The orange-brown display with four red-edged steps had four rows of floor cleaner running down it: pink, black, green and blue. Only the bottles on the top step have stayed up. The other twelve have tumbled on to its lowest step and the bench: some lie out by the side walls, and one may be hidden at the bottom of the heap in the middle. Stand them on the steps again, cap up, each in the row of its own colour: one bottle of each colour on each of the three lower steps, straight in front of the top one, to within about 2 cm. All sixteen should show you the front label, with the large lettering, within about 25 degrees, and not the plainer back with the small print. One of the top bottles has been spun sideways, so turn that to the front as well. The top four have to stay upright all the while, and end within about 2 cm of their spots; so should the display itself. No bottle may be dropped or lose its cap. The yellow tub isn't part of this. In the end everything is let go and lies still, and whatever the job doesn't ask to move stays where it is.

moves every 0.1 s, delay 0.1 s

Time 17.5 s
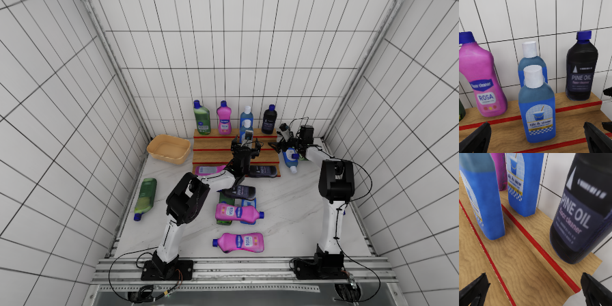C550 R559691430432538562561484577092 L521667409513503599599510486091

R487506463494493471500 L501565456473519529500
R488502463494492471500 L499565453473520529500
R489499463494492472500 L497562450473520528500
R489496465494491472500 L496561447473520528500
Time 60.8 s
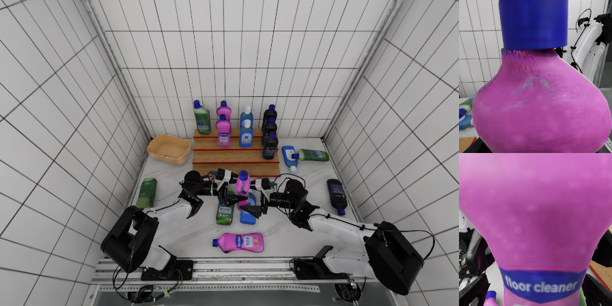C550 R509667331402507517517502599092 L517656332599489495495500400071

R494496506502503502500
R497496504502502502500
R498496503502502501462
R499497502501501501462
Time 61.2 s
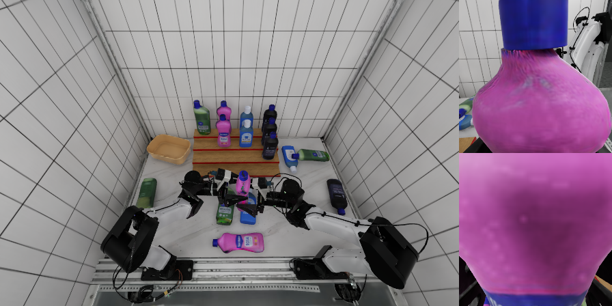C550 R508667333402506519519501598075 L517656332599489495495500400071

R499497502501501501480
R499497502501501501486
R499497502501501501486
R499497502501501501487
R499491502503501503490 L500504501498500501490
R499484502505501504490 L501508501496500502490
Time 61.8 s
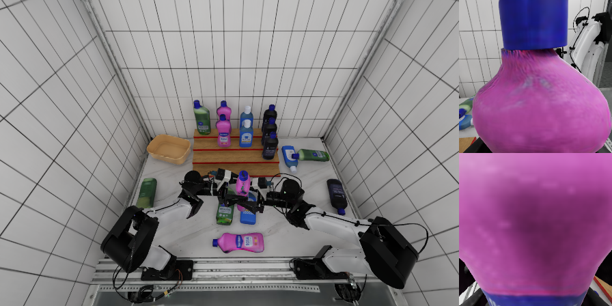C550 R507667333402506519519501598068 L517656332599489495495500400071

R499477501507501506490 L501513500494501503522
R499470501510501508490 L501517500492501505522
R500468501510501509490 L501518500492501505518
R501464500512500510490 L502521500490501506500
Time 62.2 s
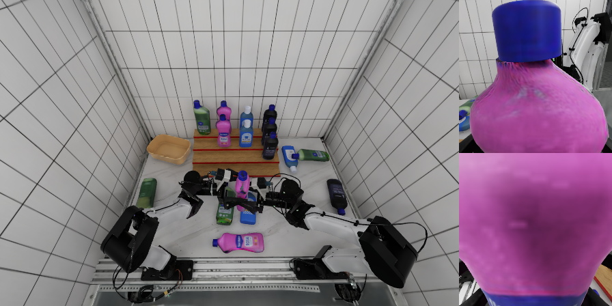C550 R507668333402507520520502598068 L516655332599489495495501400091

R501463499512499510490 L498520501490501505500
R501463498512499510490 L494519501491501505500
R504463498512499510490 L485517501492501504500
R507463497512499510490 L479516501493501504500
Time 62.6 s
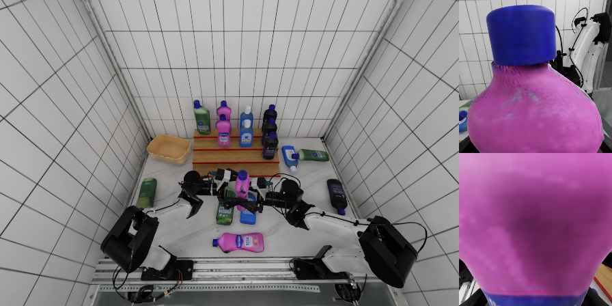C550 R507668333402507521521502598068 L516655332599489495495502400091

R513463496512498509490 L471515500493501503500
R517463494512498509490 L469514498493501502500
R524464492512498509490 L468515496493502502500
R526468488512497508490 L469514495494503502500
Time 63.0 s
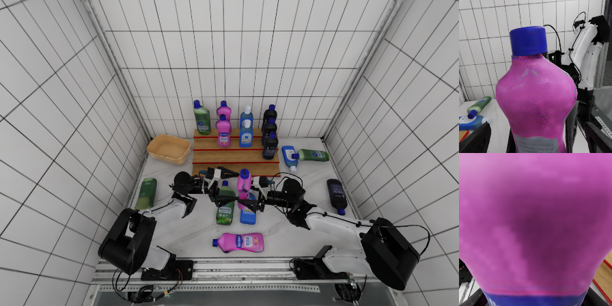C550 R510665334403505523523500597068 L506654334599487497498507400091

R526476494510502506490 L467514493494499503500
R524482502508508505490 L465516492493495503500
R515486515507515504490 L467518491491492503500
R508487527506521504490 L471516491491491502500
